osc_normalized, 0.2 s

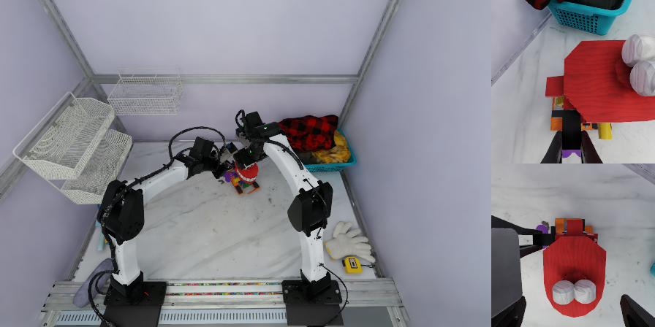R 431 -90 219, 32 22 -92, 54 -84 -1, 90. L 452 -8 160, 45 -60 -67, -85 -51 -11, 17. Camera -105 -70 883, 62 -1 -79, -1 -100 1

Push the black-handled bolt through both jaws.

[0.001, -0.002, 0.005, 0.000, 0.000, 0.000, -0.96, 0.000, 0.000, 0.000, 0.000, 0.000, 0.000, 1.00]
